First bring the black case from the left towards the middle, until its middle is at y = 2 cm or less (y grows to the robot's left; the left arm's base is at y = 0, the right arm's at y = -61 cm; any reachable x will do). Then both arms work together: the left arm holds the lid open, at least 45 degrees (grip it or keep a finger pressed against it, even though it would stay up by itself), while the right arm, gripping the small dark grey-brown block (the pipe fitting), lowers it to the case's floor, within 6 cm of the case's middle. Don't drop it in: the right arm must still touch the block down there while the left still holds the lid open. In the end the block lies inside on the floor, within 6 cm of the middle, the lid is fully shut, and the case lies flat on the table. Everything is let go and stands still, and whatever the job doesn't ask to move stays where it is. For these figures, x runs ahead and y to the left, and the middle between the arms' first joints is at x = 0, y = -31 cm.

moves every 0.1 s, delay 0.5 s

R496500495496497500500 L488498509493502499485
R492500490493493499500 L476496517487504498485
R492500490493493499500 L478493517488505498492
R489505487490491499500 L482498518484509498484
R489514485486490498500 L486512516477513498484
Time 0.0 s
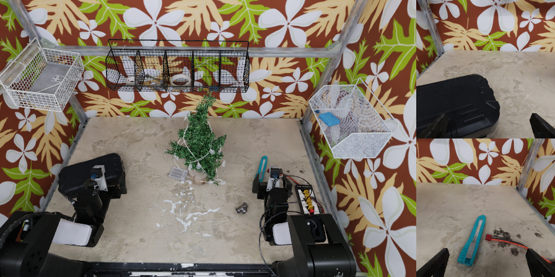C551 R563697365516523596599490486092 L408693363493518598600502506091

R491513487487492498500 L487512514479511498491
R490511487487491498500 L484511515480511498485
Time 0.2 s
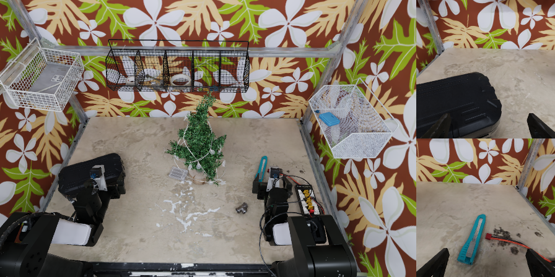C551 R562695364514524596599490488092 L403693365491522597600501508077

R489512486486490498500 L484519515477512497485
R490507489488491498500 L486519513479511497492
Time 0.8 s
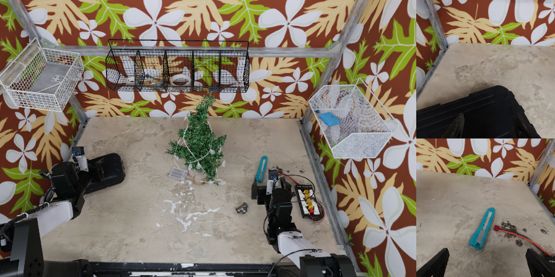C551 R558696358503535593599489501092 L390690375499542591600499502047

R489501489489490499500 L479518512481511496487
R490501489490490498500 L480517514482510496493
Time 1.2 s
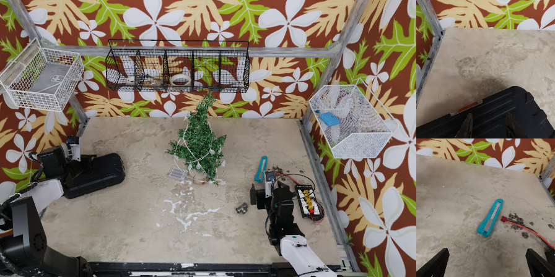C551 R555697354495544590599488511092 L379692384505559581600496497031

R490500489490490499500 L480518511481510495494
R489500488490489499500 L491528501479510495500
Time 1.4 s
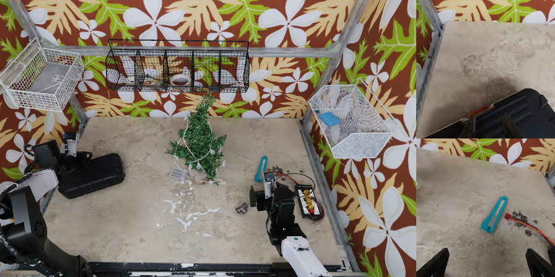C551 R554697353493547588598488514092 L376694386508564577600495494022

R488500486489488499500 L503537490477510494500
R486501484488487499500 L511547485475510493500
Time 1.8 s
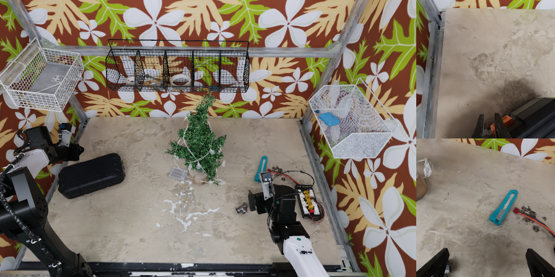C551 R551698349486556582596489524092 L365697395512574566599493490009

R487506482490489499492 L514522474487506497500
R484508479489488499492 L518505463493504498500
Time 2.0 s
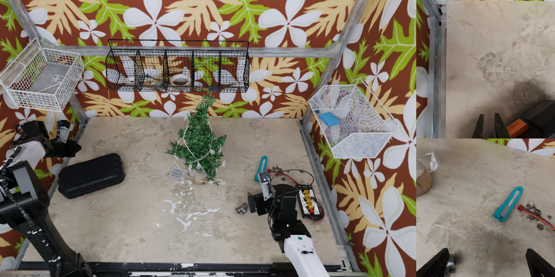C551 R550698348483560578595490529092 L362701396515579559599490487009

R483508480489487499489 L515499452495503499500
R483508482490487499493 L511499443494503498500
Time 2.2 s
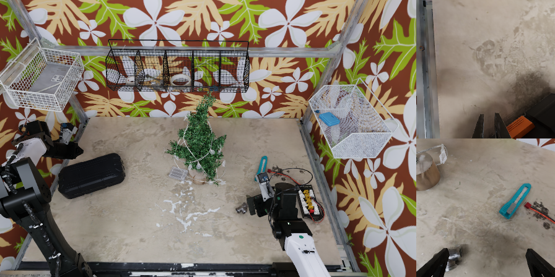C551 R548698346479564574593491535092 L363708395520585549598485485009

R485508485491488500500 L505501446495502498500
R487508486492489500493 L505502451496502498500
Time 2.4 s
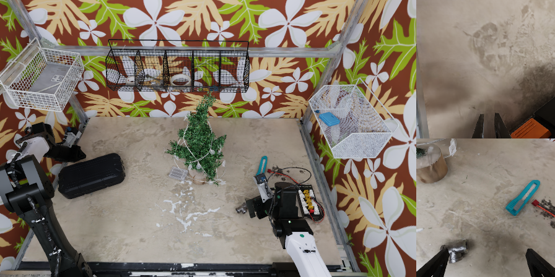C551 R547700343476568569592492539088 L363713394523588543597483484009

R488505489494490500493 L510501458496502498500
R488503491495491500500 L514498466497503498500
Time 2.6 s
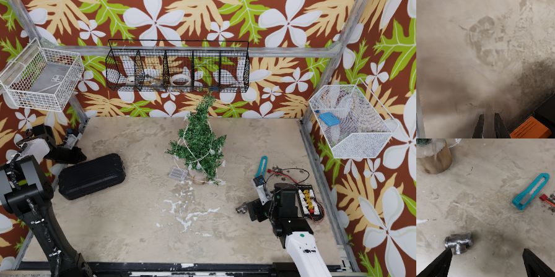C551 R545702340474572564590494544081 L366712389522587543597484483009

R489501493496493501500 L514497473498503498500
R491499495497494501500 L512496477499503498500
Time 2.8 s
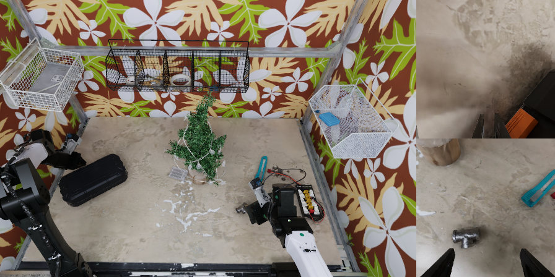C551 R544703338471575560587495548078 L366712381522588542597484483009

R492498496498494501500 L511496480499503498500
R492498496498494501500 L510496482499502498500
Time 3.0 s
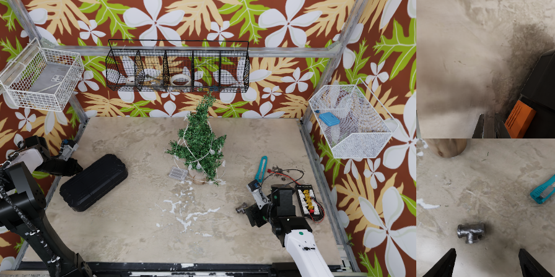C551 R543706336470578555586497551071 L365713374522589540597483484009

R492496497498495501500 L509496485499502498500
R493496498499496501500 L510496486499502497500
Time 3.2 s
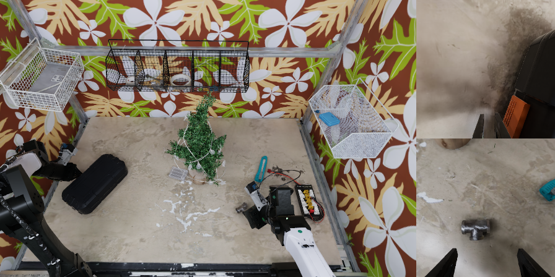C551 R542707335469579552584498554071 L367713370522589539597483484009

R494495499499496501500 L510496486499502497500
R495495500500497501500 L511496485499502497500
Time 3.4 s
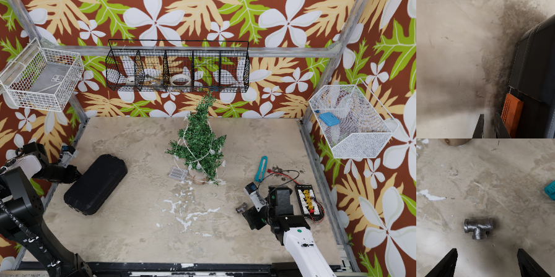C551 R541708334468580551584499555071 L368713368522589539597483483009

R495495500500497501500 L511496487499502497500
R495494500500497501500 L510496490499502497500
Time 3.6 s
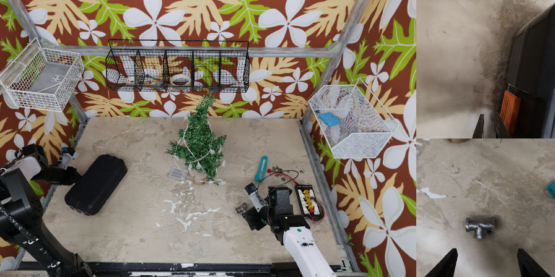C551 R541708333468581549583499556071 L368712366522589539597483483009

R495494500500497501500 L508496492499502497500
R495494500500497501500 L508496493499502497500
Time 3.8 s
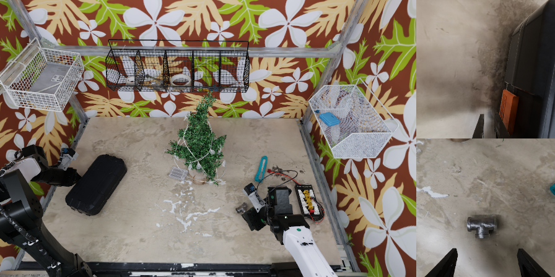C551 R541708333467581549583499556071 L369712365522589539597483483009

R495494500500497501500 L508496493499502497500
R495494500500497501500 L508496493499502497500
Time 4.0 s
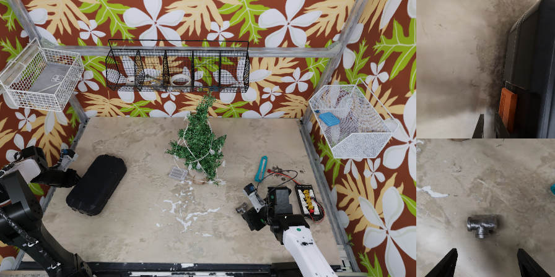C551 R541708333467581549583499556071 L369712364522589539597483483009

R495495500500497501500 L508496493499501497500
R497498499 L508496492499501497500
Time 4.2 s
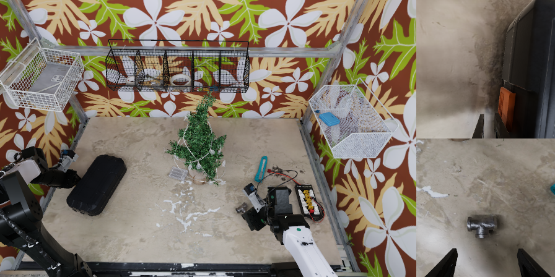C551 R541708333467581549583499556071 L369712364522589539597483483009

R498500498 L507496494
L507497495
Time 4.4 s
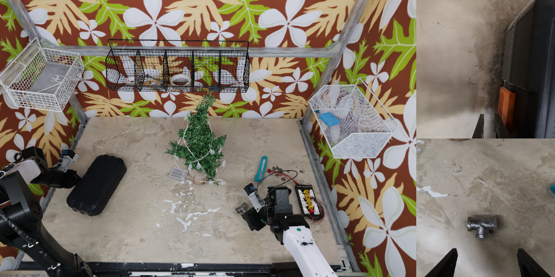C551 R541708333467581549582499557071 L369712364522589539597483483009

L506497495
L506497495
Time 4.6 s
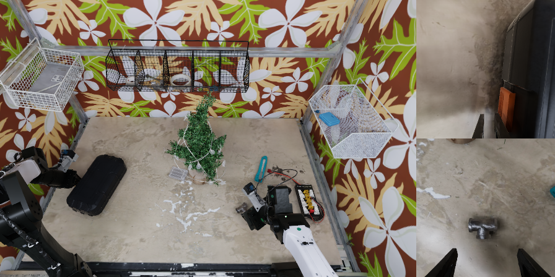C551 R540707334466581549582499558071 L369712364522589539597483482009

L506497495
L506497495
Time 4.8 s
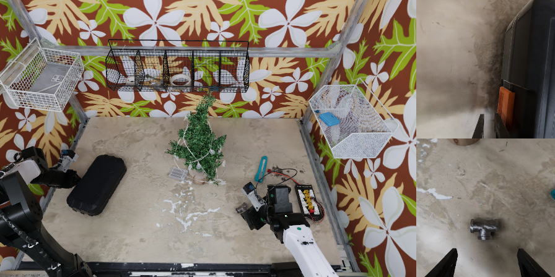C551 R540707333466581548581500558071 L370712364522589539597484482009

L506497495
L506497495
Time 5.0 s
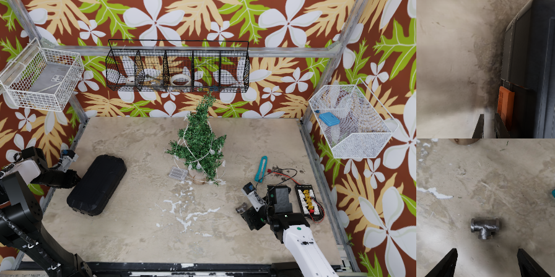C551 R540707333465581548581500559071 L370712363522589539597484482009

L506498496
L505499498
L504500499
L504500499
L504500500
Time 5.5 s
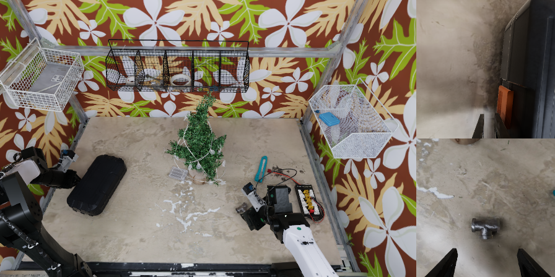C551 R539707333465581548581500559071 L370711363522589539597483482009

L504500500
L504500500
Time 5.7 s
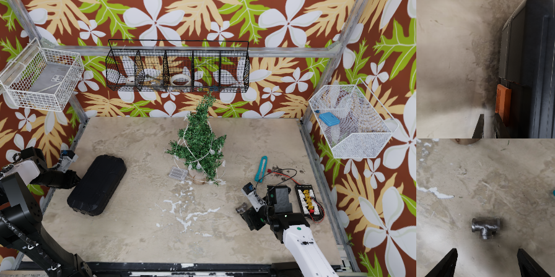C551 R539707333465581548581500559071 L370711362523589539597483482009

L504500500
L504500500
L503500500
L502500499
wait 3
R494509506 L513500495501499496500
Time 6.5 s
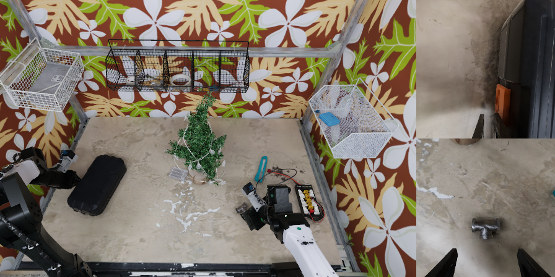C551 R539707333465581548581500559071 L370711362523589539597482482009

R489517512 L524500490501497492500
R487522517 L533500485500495489500
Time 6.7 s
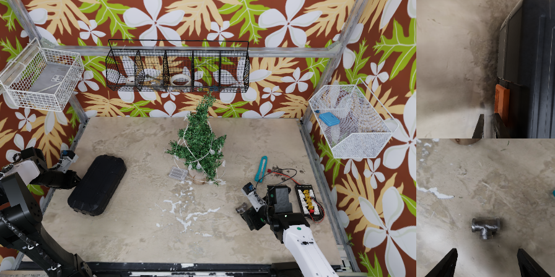C551 R539707333465581548581500559071 L371711362524589538597482482009

R492524519501503500500 L537499487500494487500
R497522515502504500500 L543498493501492484500
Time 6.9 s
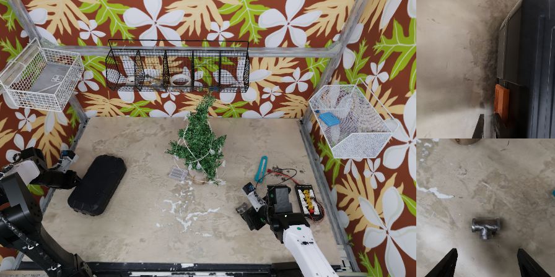C551 R539707333465581548581500559071 L371711362524589538597482482009

R500517514504504500500 L547496498502491481500
R501513510504504499500 L540495503503491482500
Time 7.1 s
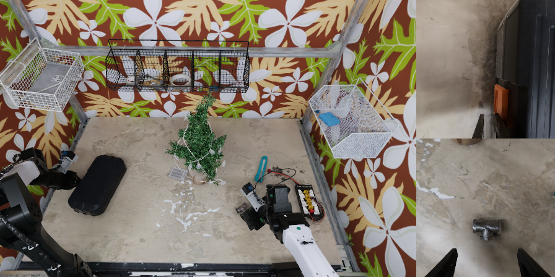C551 R537708334463580547579500561071 L373712360526589539596480483009

R502514505503504499500 L536494508503490480500
R504514503502504499500 L530493512504488478500
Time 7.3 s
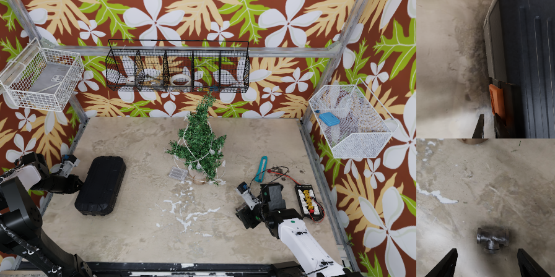C551 R534713336463582543578503562071 L378712356529588538596474486009

R505514500501504499500 L506488511504487477516
R505512500500504499500 L484483509504488477516
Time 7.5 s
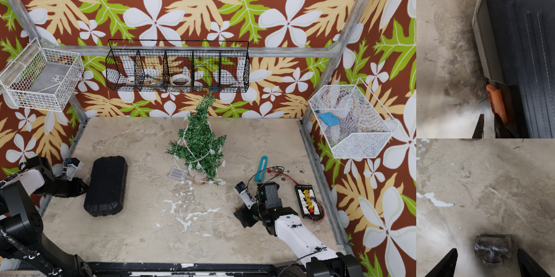C551 R534715338462581545578502562071 L385712353534586538594467490009

R505509499500504499500 L479483509505491483509
R505508499500503498468 L481488509503491483518
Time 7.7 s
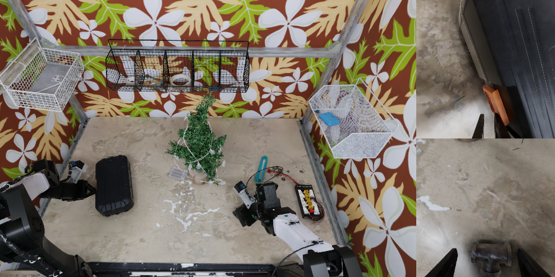C551 R533716339462580546578501562071 L391713352541583539590458495009

R506508498499503498468 L492493506502493482518
R506508497499503498483 L497495508501492480525
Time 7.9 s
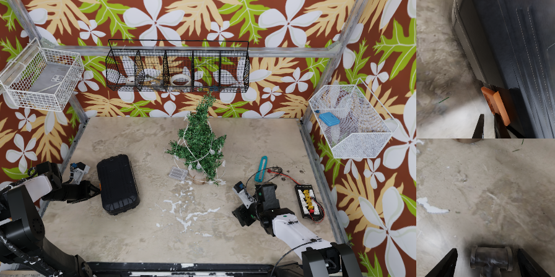C551 R533717340462580546579501562071 L394713352547578541586449501015

R506508496499503498494 L496496510500490479517
R505508496499503498494 L498496512500489478525
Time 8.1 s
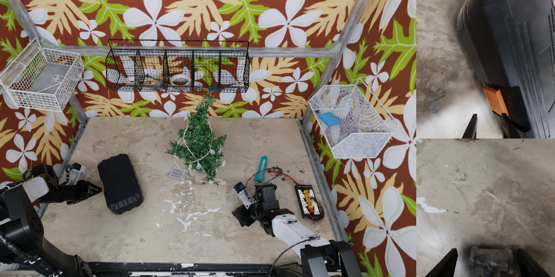C551 R533717340462580547579501562071 L390709353551571548579439506024

R505508496499503498494 L500498514500488478517
R506506496499503498504 L502500514500488477526
